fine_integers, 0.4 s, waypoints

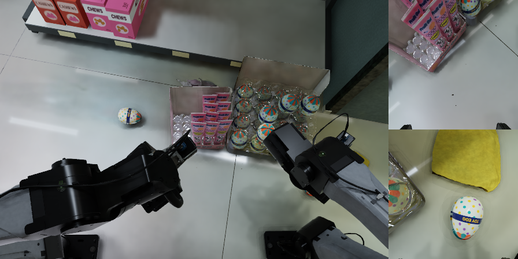R 160 -321 131, 22 -50 -84, -76 -63 18, 74. L 148 34 232, 45 -38 -80, -78 -60 -15, 66. Camera 0 -4 785, 39 -4 -92, -2 -100 3
16029,-32143,13128,24627,-10884,5842,7351,14780,3350,23183,25347,-13272,9201,6615

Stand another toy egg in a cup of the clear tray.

15021,-32789,8770,22368,-13287,7786,7382,10547,10352,23775,23489,-14386,7037,6566
